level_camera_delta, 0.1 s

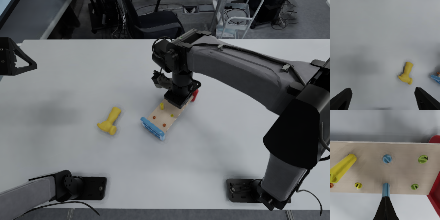R 53 472 233, 4 100 -5, 60 1 80, 0. L -352 245 218, 0 88 48, 100 -1 1, 92. Camera 563, -1 92 40, 100 1 0

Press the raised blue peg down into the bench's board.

R499486501505503503500
